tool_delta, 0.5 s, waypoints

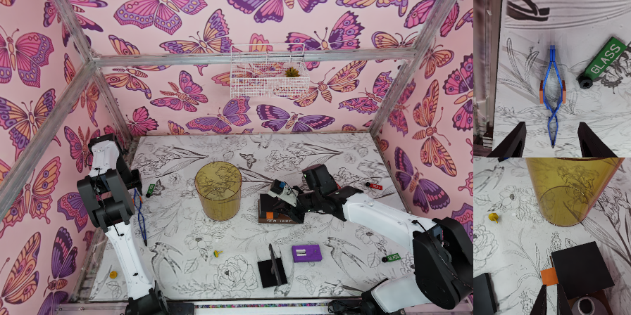R 118 754 404, -70 68 21, 28 0 96, 9. L -402 823 503, 7 99 -16, 93 0 38, 53. Camera 887, -1 77 64, 100 2 0

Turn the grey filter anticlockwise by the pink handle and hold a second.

R497500480474493539501 L501500500500500500501
